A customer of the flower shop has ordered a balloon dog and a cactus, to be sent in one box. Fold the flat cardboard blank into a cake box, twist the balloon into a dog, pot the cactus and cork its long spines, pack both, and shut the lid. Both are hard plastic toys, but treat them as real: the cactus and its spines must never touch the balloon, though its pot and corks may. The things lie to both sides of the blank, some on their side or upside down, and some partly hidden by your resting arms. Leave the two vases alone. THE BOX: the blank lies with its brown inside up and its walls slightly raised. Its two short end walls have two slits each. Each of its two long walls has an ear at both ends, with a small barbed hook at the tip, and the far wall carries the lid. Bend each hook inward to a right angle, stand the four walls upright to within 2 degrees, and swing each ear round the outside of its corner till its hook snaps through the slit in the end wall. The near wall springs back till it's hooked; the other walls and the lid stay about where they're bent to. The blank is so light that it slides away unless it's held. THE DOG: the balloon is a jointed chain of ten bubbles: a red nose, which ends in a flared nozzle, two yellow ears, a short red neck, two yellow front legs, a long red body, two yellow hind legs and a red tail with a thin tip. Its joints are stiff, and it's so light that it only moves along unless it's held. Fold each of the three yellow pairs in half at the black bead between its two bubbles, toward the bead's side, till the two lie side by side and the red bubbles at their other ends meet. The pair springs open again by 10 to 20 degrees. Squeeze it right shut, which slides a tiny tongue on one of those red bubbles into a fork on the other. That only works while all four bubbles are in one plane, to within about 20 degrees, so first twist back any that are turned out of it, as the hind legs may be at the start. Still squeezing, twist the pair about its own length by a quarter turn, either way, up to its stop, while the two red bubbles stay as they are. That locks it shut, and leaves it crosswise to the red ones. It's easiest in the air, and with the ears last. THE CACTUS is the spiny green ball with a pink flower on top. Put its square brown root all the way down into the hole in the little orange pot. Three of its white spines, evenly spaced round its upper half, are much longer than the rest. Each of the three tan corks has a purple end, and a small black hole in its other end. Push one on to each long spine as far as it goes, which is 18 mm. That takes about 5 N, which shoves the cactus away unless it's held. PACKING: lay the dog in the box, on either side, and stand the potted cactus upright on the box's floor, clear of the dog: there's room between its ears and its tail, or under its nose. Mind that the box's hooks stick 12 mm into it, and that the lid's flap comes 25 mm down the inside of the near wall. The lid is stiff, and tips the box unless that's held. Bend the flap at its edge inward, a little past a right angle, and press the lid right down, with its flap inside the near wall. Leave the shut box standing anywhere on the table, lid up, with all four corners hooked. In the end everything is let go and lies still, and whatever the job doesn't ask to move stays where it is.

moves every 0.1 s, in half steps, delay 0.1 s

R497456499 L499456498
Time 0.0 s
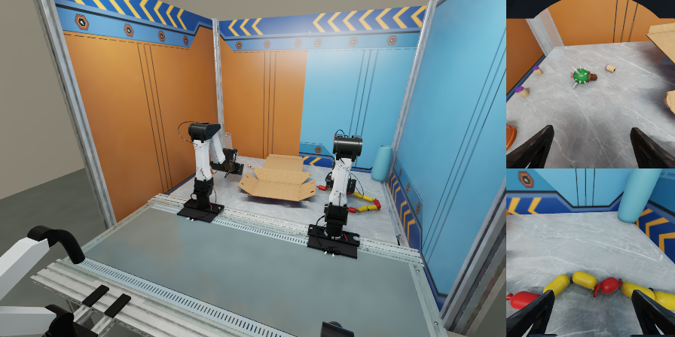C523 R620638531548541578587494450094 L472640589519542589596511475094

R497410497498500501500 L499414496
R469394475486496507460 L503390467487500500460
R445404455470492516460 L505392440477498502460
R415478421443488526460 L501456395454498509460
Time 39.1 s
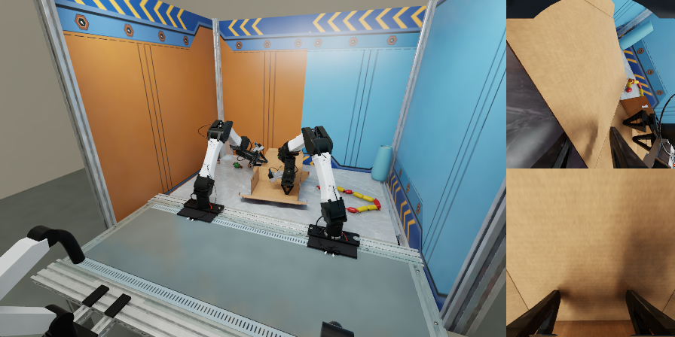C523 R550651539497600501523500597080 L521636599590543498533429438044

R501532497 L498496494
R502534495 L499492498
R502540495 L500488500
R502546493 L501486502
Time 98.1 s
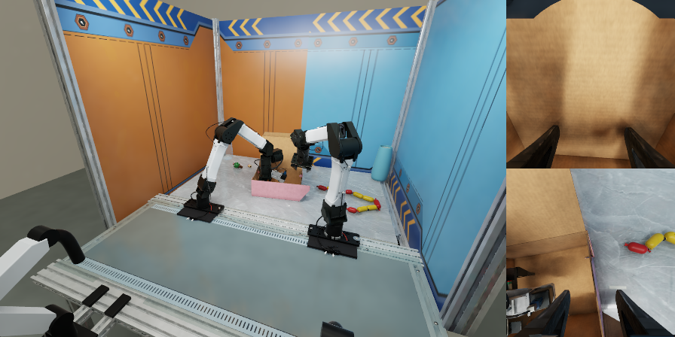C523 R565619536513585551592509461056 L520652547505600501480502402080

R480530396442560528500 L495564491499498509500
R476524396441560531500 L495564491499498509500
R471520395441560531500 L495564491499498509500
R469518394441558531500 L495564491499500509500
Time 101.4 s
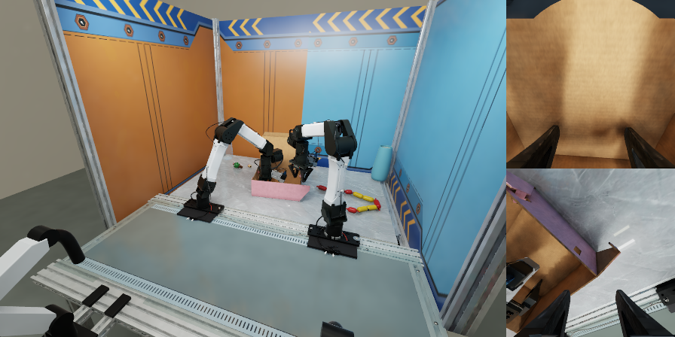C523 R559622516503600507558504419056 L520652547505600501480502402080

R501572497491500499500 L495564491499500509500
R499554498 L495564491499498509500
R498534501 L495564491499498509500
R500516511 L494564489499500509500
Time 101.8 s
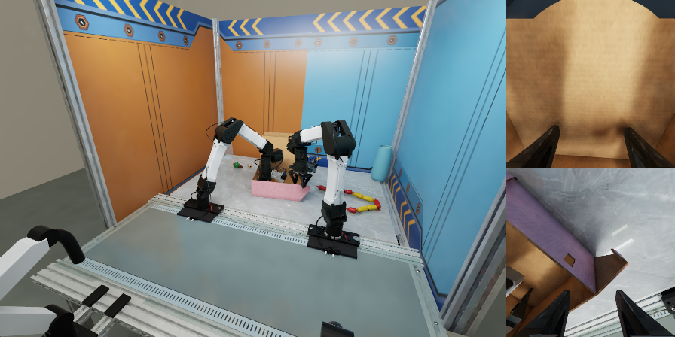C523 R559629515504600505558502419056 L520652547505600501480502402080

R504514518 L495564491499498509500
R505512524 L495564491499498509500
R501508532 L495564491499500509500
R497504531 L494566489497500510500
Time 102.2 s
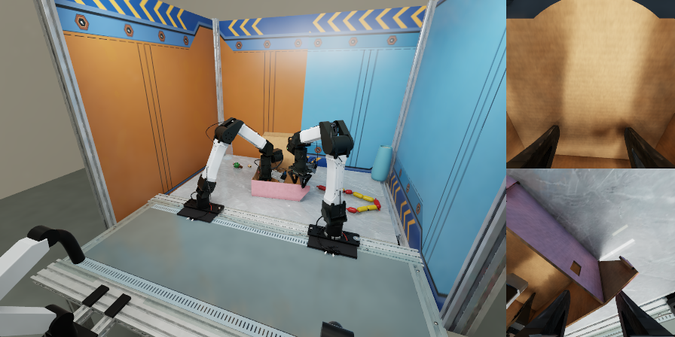C523 R559631518504600504557501418056 L520652547505600501480502402080

R496504534 L495564491499498509500
R490504531501482502500 L495564491499498509500
R487504528503468503500 L495564491499500509500
R486502520503458503500 L495564491499500509500
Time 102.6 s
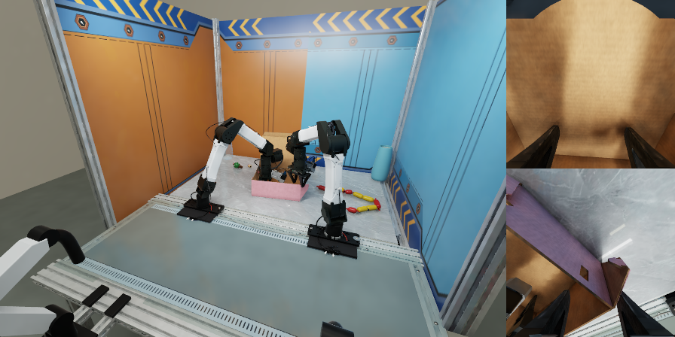C523 R559631521505600501559498420056 L520652547505600501480502402080

R485502516505452502500 L495564491499498509500
R487502516504448500500 L495564491499500509500
R490502512504446500500 L494564489499500509500
R492502512505446502492 L495564491499498509500
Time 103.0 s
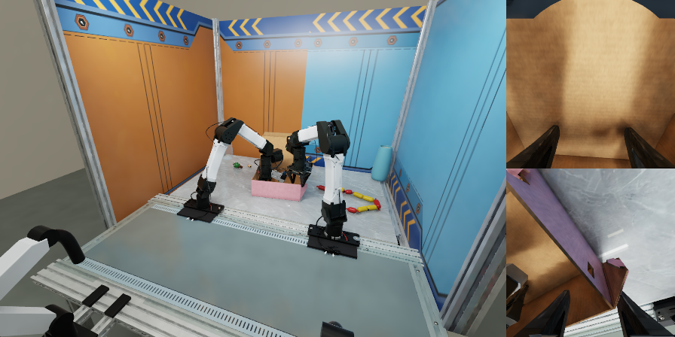C523 R558631520503600501574498433056 L520652547505600501480502402080

R493502511507448502492 L495564491499498509500
R493502511507456502491 L495564491499500509500
R494502513507462502495 L495564491499500509500
R499498515508470504500 L495564491499498509500
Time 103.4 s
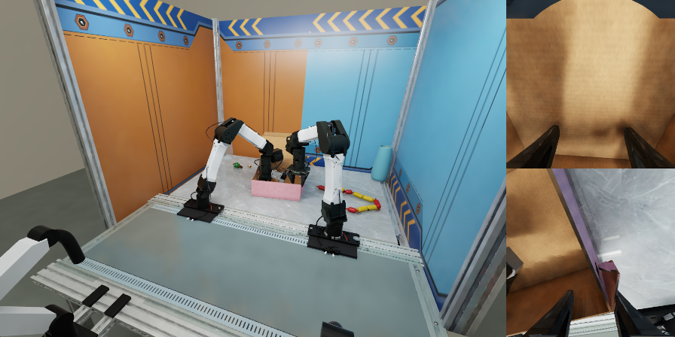C523 R558631520503600501586498450046 L520652547505600501480502402080

R504498516508474504500 L495564491499498509500
R507498514508476504493 L495564491499498509500
R509498514508478504493 L494566489497500510500
R510496509508478504488 L494566489497498510500
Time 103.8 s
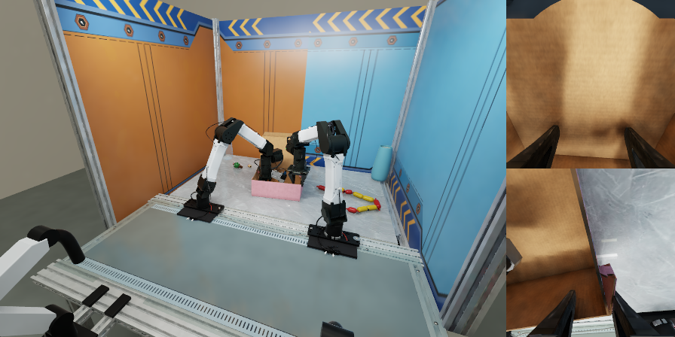C523 R559632520503600502591498460041 L520652547505600501480502402080

R508496504506476504491 L494564489499498509500
R506496500506474504487 L495564491499500509500
R504496499506474504491 L495564491499498509500
R503496501506476504487 L495564491499498509500
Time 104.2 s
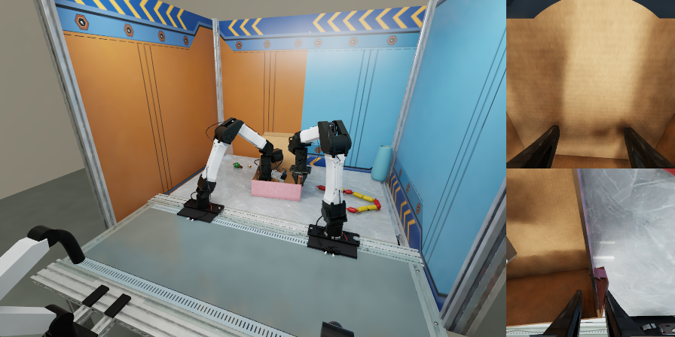C523 R561632520503600502595498468025 L520652547505600501480502402080

R503496501504478505491 L495564491499498509500
R501496502504484505481 L495564491499500509500
R498496501504488505486 L495564491499498509500
R498496501504492505500 L495564491499498509500
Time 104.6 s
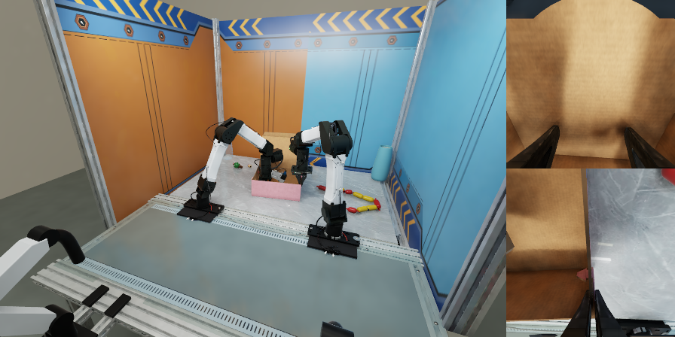C523 R562632519502600503597499477005 L520652547505600501480502402080

R498496501 L495564491499498509500
R498496501 L495564491499500509500
R498496501 L495564491499498509500
R498496501 L495564491499498509500
R498496501 L495564491499498509500
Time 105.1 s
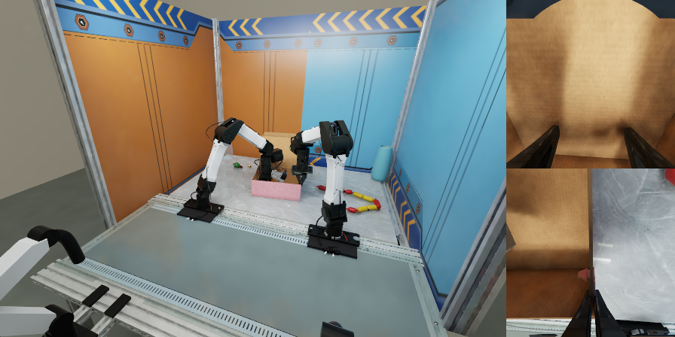C523 R562632519501600504598500479005 L520652547505600501480502402080

R497496499 L494564489499500509500
R498496501 L495564491499500509500
R498496501 L495564491499498509500
R498496501 L495564491499500509500
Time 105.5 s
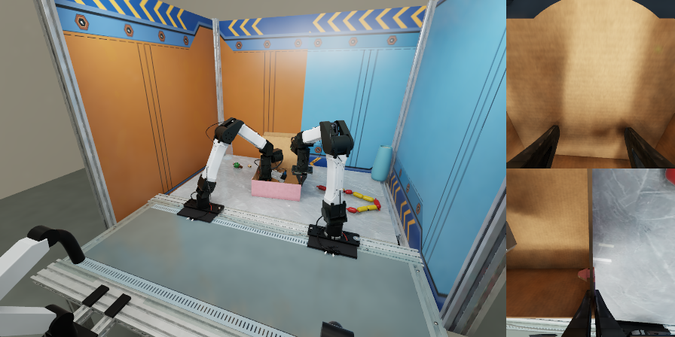C523 R562632519500600504598501479005 L520652547505600501480502402080

R498496501 L495564491499500509500
R498496501 L495564491499498509500
R498496501 L495564491499498509500
L495564491499498509500
L495564491499500509500
L495564491499500509500
L495564491499498509500
L495564491499498509500
L495564491499498509500
L495564491499500509500
R501496502500500500520 L495564491499498509500
R500496500500500500520 L495564491499500509500
R500498500500500500515 L495564491499498509500
R499506498 L495564491499498509500
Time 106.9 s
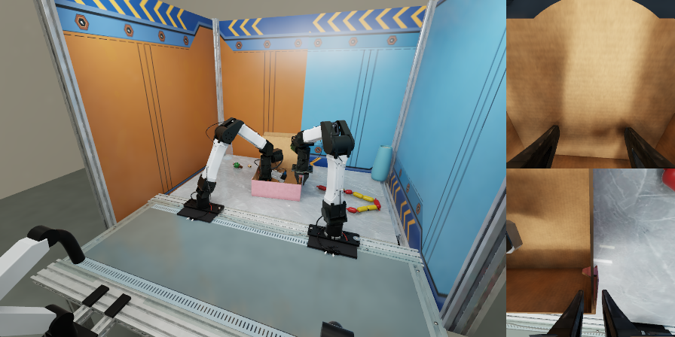C523 R562630519499600507598502479023 L520652547505600501480502402080

R501514497495500498500 L495564491499500509500
R501514497492500496500 L495564491499500509500
R502514495492500496500 L495564491499498509500
R502514495492500496500 L495564491499498509500
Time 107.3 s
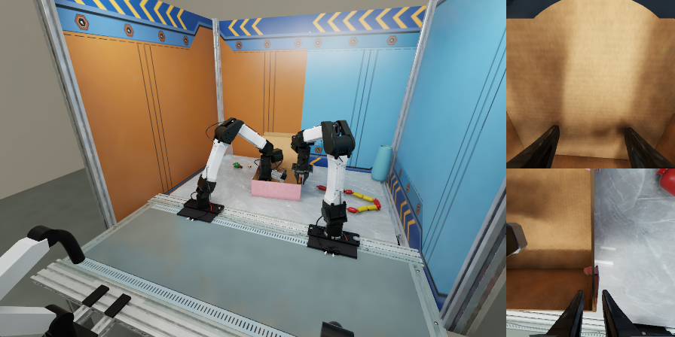C523 R562629520499600508598503478024 L520652547505600501480502402080

R502482495492500496500 L495564491499500509500
R502450495492500496500 L495564491499500509500
R507430512512500493477 L495564491499498509500
R512430521529500487477 L495564491499498509500
R519436527542500482492 L495564491499500509500
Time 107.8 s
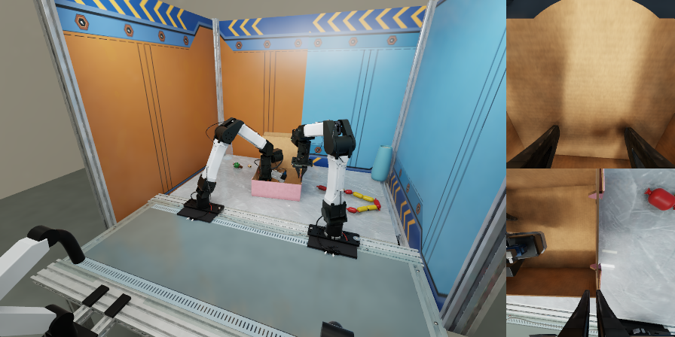C523 R561622523498599513597505478009 L520652547505600501480502402080

R521440544552502478500 L495564491499498509500
R523446555555504477500 L495564491499498509500
R524450564557506476500 L495564491499500509500
R522444569561506475500 L495564491499500509500
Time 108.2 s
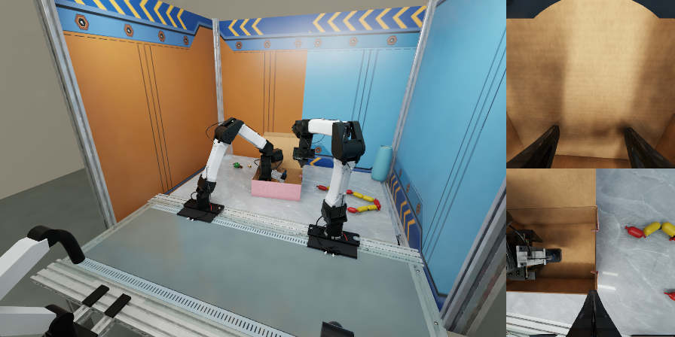C523 R563607526504590543598505480000 L520652547505600501480502402080

R519438574564506476500 L495564491499498509500
R519430578566504477500 L495564491499498509500
R519424585568504477500 L495564491499498509500
R515418603568504477500 L495564491499498509500
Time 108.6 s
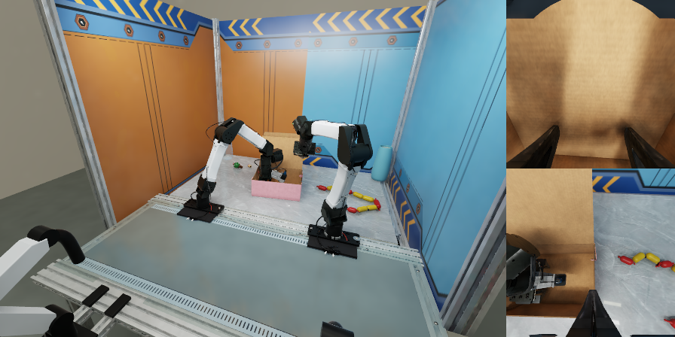C523 R565598533511572568598504480000 L520652547505600501480502402080

R511410622566504477500 L495564491499500509500
R505416643553504482500 L495564491499500509500
R500432658535504485500 L495564491499498509500
R497442670521504488500 L495564491499498509500
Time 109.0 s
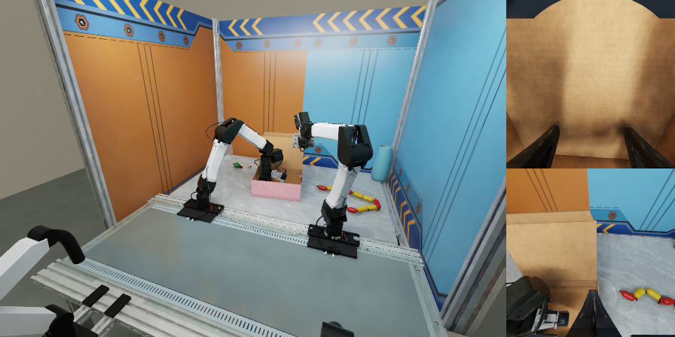C523 R566587545515550585598504481000 L520652547505600501480502402080

R495444669514504493500 L495564491499498509500
R494450660511502494500 L495564491499500509500
R493462657504500494500 L495564491499500509500
R496496604497498493500 L495564491499498509500
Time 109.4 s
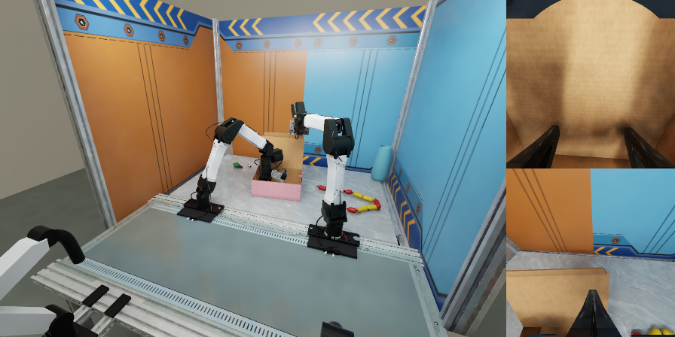C523 R564573573518539590598504478000 L520652547505600501480502402080

R498526558491498493500 L495564491499498509500
R501546521486498492500 L495564491499500509500
R501538519492498495500 L495564491499500509500
R500530522494500496500 L495564491499498509500
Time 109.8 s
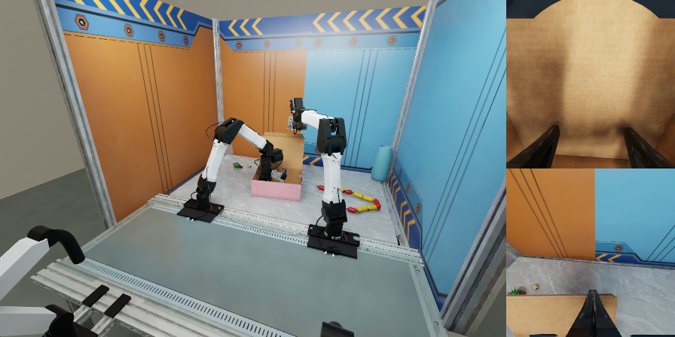C523 R564571581518540590598503479000 L520652547505600501480502402080

R500528523496500495500 L495564491499498509500
R502528523496500495500 L495564491499500509500
R502528523496500495500 L495564491499498509500
R502528523496500495500 L495564491499498509500
R502528523496500495500 L495564491499500509500
R502528523496500495500 L495564491499500509500
R502528523496500495500 L495564491499498509500
R501526521 L495564491499498509500
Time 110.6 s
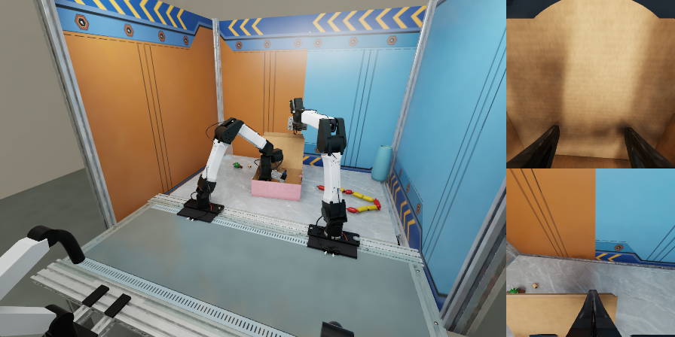C523 R564572581518540590598502480000 L520652547505600501480502402080

R500518517 L495564491499500509500
R498502511 L495564491499500509500
R498490507 L495564491499498509500
R500490504 L495564491499500509500
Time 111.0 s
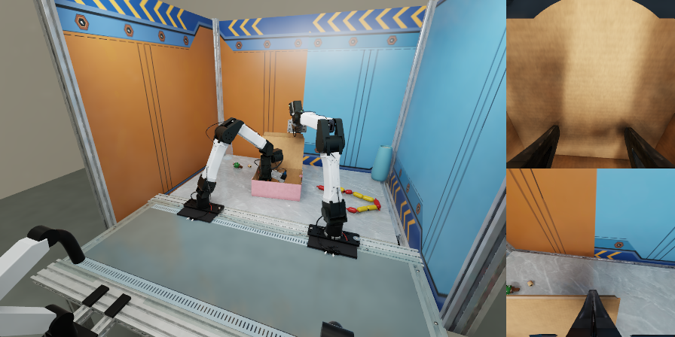C523 R564576583519543588598500480000 L520652547505600501480502402080

R500492504 L495564491499500509500
R500492504 L495564491499498509500
R500494504 L495564491499498509500
R500492504 L495564491499500509500
R500494504 L495564491499500509500
R500494504 L495564491499498509500
R500494504 L495564491499498509500
R500494504 L495564491499500509500
R506494532 L495564491499500509500
R513494557 L495564491499498509500
R514508559497500503500 L495564491499498509500
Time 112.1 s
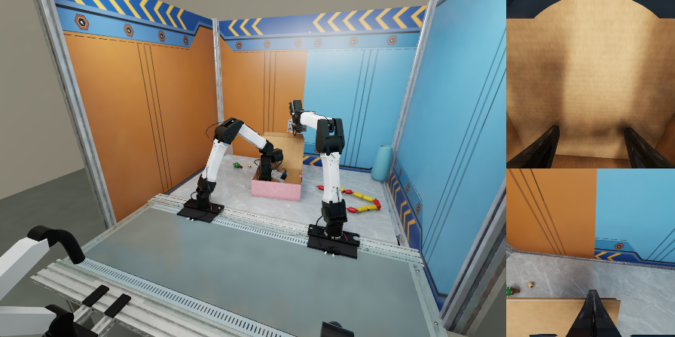C523 R565575585519541589598500479000 L520652547505600501480502402080

R509532541488500502500 L495564491499498509500
R499550509477498502500 L495564491499498509500
R493554488474498504500 L495564491499500509500
R494544483480498503500 L495564491499498509500
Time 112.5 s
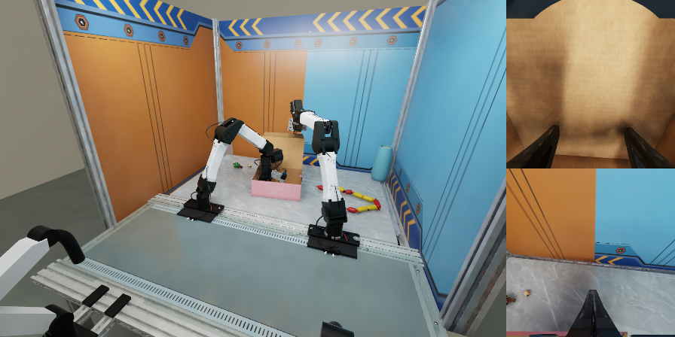C523 R567577593519544588598500479000 L520652547505600501480502402080

R497530486486500503500 L495564491499498509500
R494526485487500505500 L495564491499500509500
R495528481484502504500 L495564491499500509500
R493526477482502504500 L495564491499500509500
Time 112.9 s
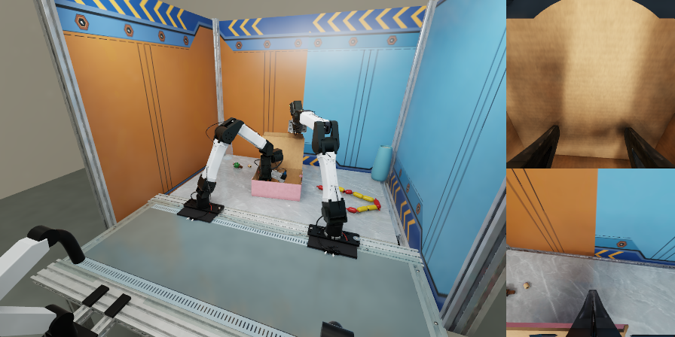C523 R566580591518548586598500480000 L520652547505600501480502402080

R492522473485502506500 L495564491499498509500
R489522472489500504500 L495564491499498509500
R488526468493500503500 L495564491499500509500
R490528463500500500500 L495564491499500509500
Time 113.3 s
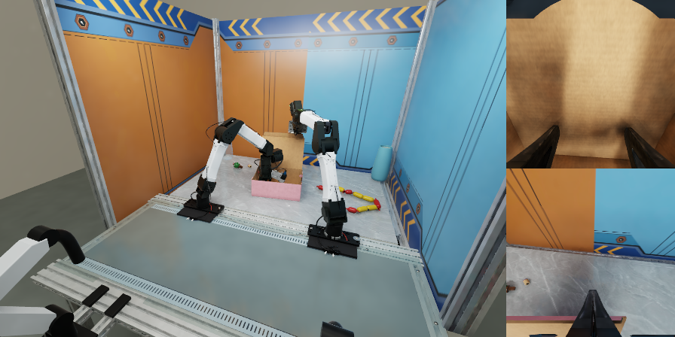C523 R566581589518551584598500479000 L520652547505600501480502402080

R490530457507500497500 L495564491499498509500
R490534457513502495500 L495564491499498509500
R491534465517502494500 L495564491499500509500
R493528475521502492500 L495564491499500509500
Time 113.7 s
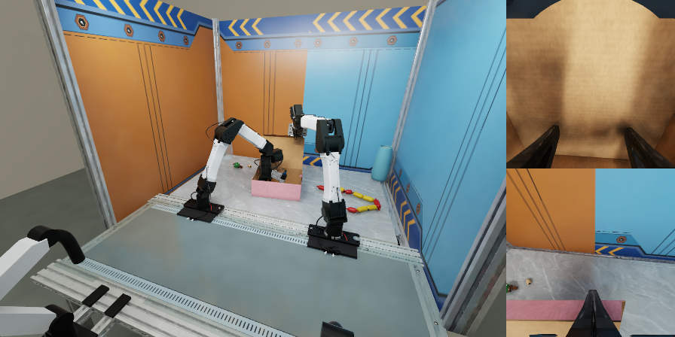C523 R565584584517545587598502480000 L520652547505600501480502402080

R494516479523502493500 L495564491499498509500
R494514479515502494500 L495564491499500509500
R494522479507502495500 L495564491499500509500
R496522482 L495564491499498509500
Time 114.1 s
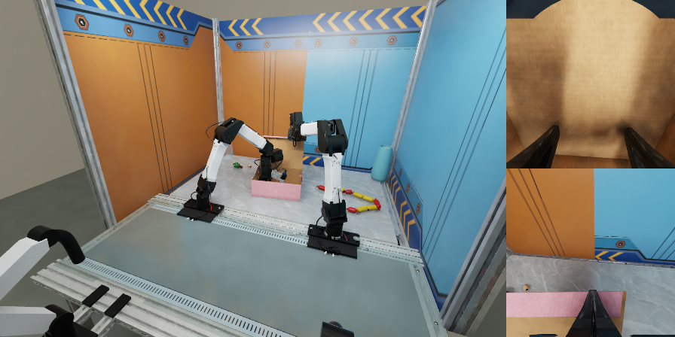C523 R565586582519535592598503479000 L520652547505600501480502402080

R494522483494500496500 L495564491499498509500
R494522483492498496500 L495564491499498509500
R496522482492498496500 L495564491499498509500
R496506491489498498500 L495564491499500509500
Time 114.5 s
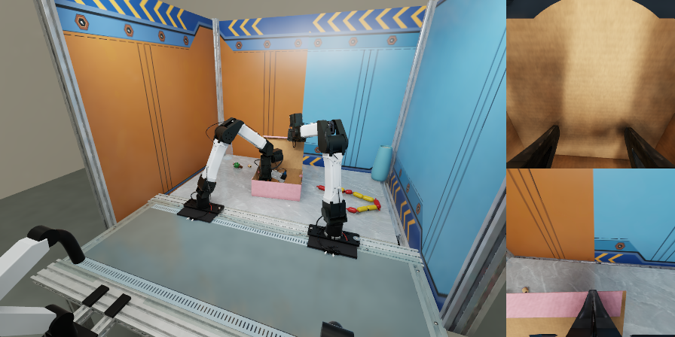C523 R565586583520532593598503478000 L520652547505600501480502402080

R498488501485498499500 L495564491499500509500
R497472499482498498500 L495564491499498509500
R495462498483498500500 L495564491499498509500
R497488480483500500500 L495564491499500509500
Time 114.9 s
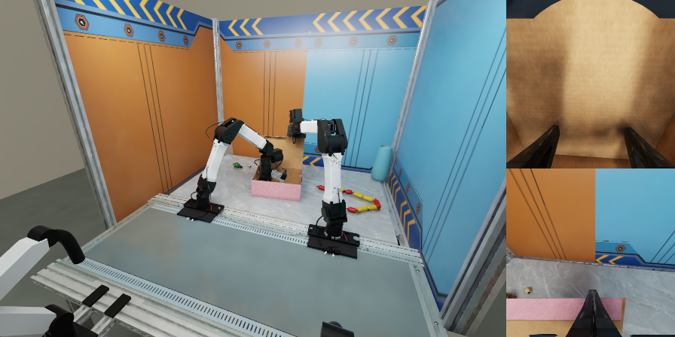C523 R564580583519533593598502479000 L520652547505600501480502402080

R494514468482500498500 L495564491499500509500
R493530464485500499500 L495564491499498509500
R494520462489500500500 L495564491499498509500
R493506460494502502500 L495564491499500509500
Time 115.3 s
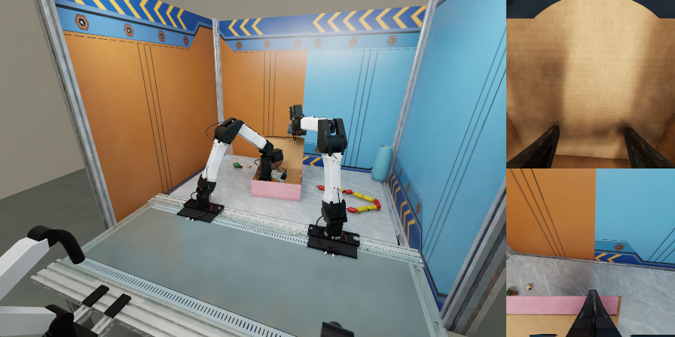C523 R564580582519538591598500480000 L520652547505600501480502402080

R493490460 L495564491499500509500
R495480459 L495564491499500509500
R498482460 L495564491499498509500
R499488464 L495564491499500509500
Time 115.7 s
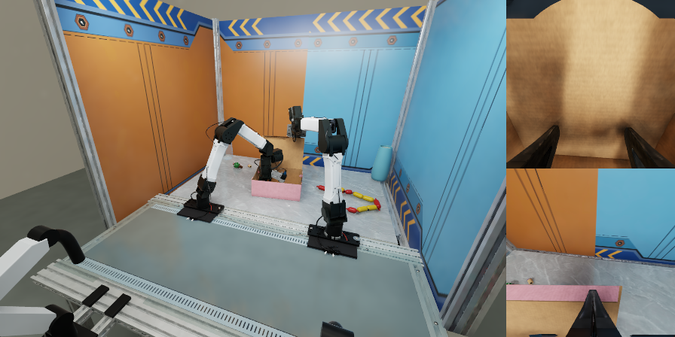C523 R563580579518539590598500480000 L520652547505600501480502402080

R500492470 L495564491499498509500
R502496476 L495564491499498509500
R502496478 L495564491499500509500
R502496478 L495564491499500509500
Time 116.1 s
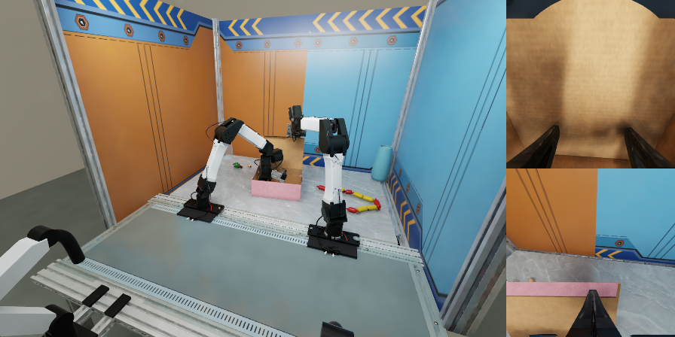C523 R563580578518539590598500480000 L520652547505600501480502402080

R502496478 L495564491499500509500
R502496478 L495564491499498509500
R502494482 L495564491499500509500
R502492489 L495564491499500509500
R502498495 L495564491499498509500
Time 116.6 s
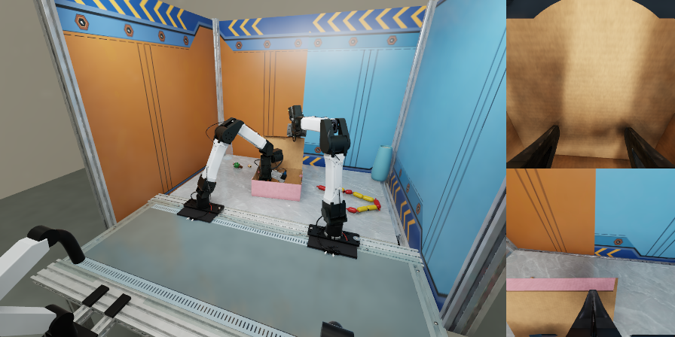C523 R563579575519539590598501479000 L520652547505600501480502402080

R501504497 L495564491499498509500
R502506499 L495564491499500509500
R500504500 L495564491499500509500
L495564491499498509500
L495564491499498509500
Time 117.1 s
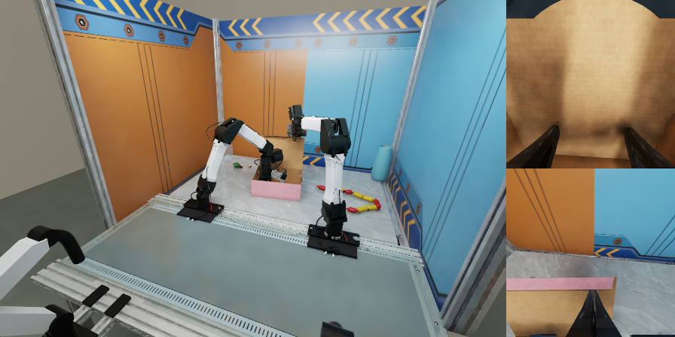C523 R563579575519539590598501479000 L520652547505600501480502402080

L495564491499500509500
R522514483494500500540 L496540495499502509500
R542526465488500502540 L496518501499504509500
R558536450482500504533 L498494505499506509500
R550524462487500505510 L498490505499506509500
R546524463485498506505 L490468508500504506500
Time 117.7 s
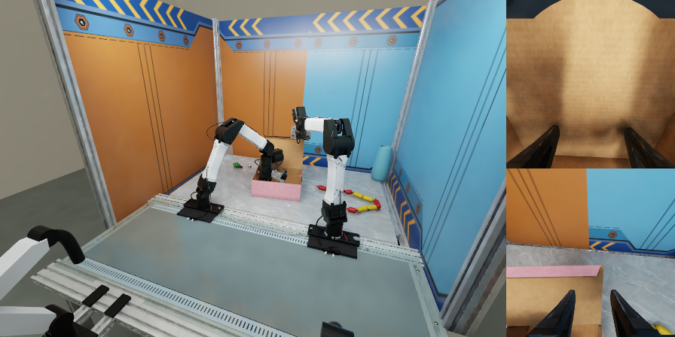C523 R569582569521545587597500477046 L520652547504600500479501402080

R543536460483496506500 L484446508
R553550452477496507500 L480428510
R544538462482496504500 L483428513
R539536462482494504500 L482414513507500495500
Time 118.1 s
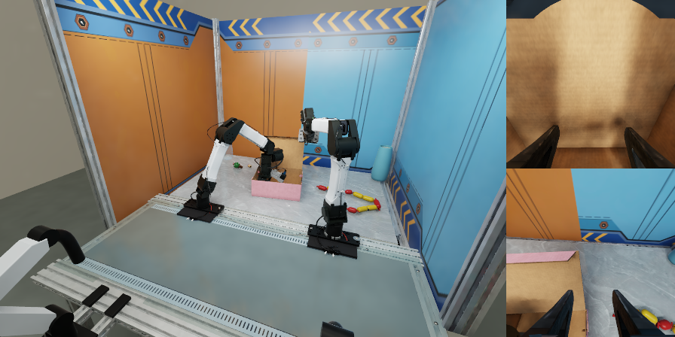C523 R578586563522552583597500475048 L517649546499600497477497403080

R540540459481492505500 L482404513507500495500
R554546450479494506500 L477396513507500495500
R541538461482494504500 L483410513507500495500
R537538461482492504500 L478412508506502498500
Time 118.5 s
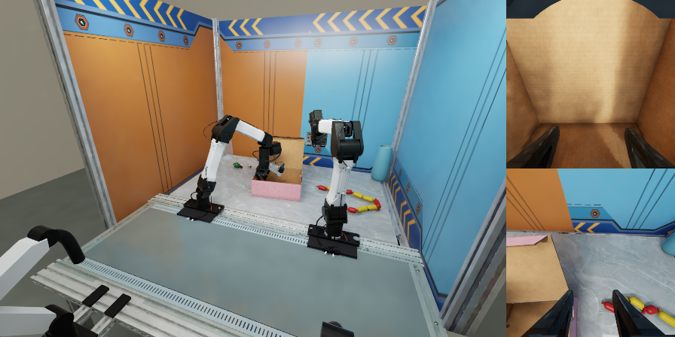C523 R587591556521558578596501473048 L515640548500600498478498403080

R538540460481490505500 L474412505
R552548451476492505500 L471402507506502498500
R540540459481492505500 L475412507507500495500
R534540460481490505500 L482404504510500492473
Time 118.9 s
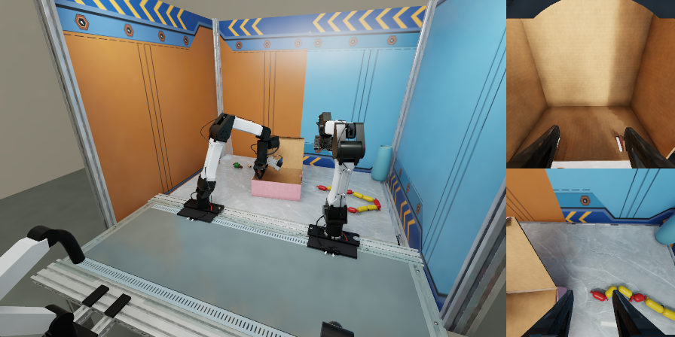C523 R596595549521565573596501471048 L512631549500600498477498403080

R535544457479488506500 L490398502511500489472
R549548448477490507500 L494386502514500486485
R538540458481492505500 L494402502514500486500
R533540456481490505500 L491428499512500491500
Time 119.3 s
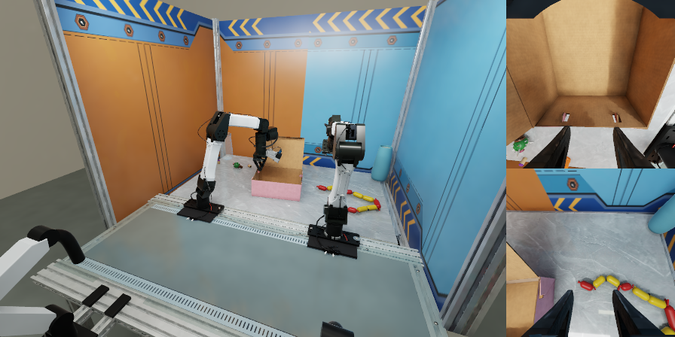C523 R605600542520571567595501470048 L512620550504600501477502403053

R534542455479488508500 L489456498507500495500
R544548447478490508500 L492468501506500498500
R535542457481490507500 L495470504507500495500
R529544457479488508500 L498470505507500495500
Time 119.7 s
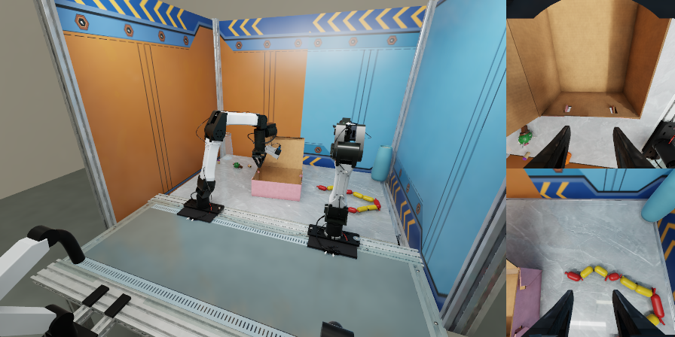C523 R614604535520577561595500469048 L511616549505600501477502403053

R532544454480488510500 L498468505509500495500
R546550446476490511500 L498468505509500495500
R533548458480490510500 L500470506509500495500
R528554460479488512500 L498470507509500495500
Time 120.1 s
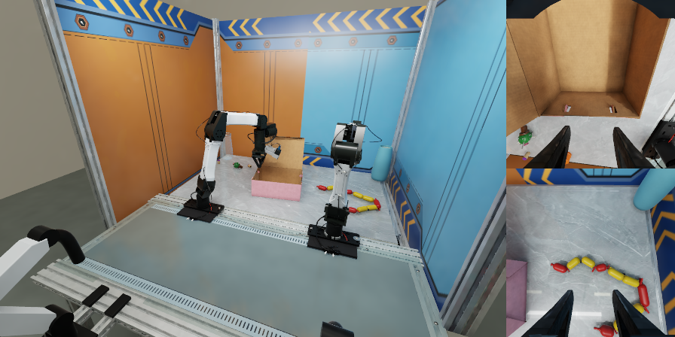C523 R623607527520581555595499468048 L511616549505600501477502403053

R531558456475488514500 L498468507509500495500
R542566448473490514500 L500468504509500495500
R533556458477490513500 L498468505509500495500
R530550461480488514500 L498468507509500495500
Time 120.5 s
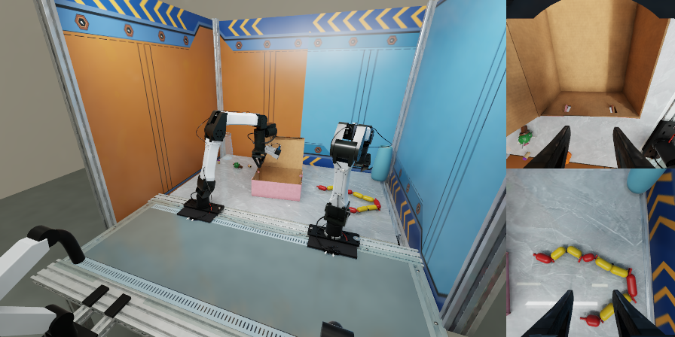C523 R631612520518586547594498467048 L511616549505600501477502403053

R534548460480488514500 L500470506509500495500
R546550453478490515500 L500470506509500495500
R535538463482490513500 L498470507509500495500
R534536466484490515500 L500470506509500495500
